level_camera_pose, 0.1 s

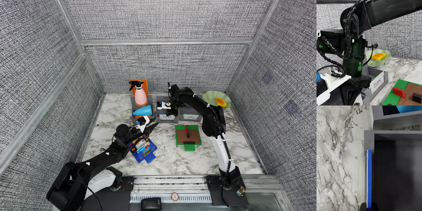R 57 755 575, -42 91 1, 4 0 100, 4. L -27 605 410, 84 -7 54, 54 17 -82, 25. Camera 856, -1 75 66, 100 2 0
R514689394458591501504500600004 L493651353584493554554517418025

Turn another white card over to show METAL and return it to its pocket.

R514682393458591502504500600000 L494659352567510574573510432025
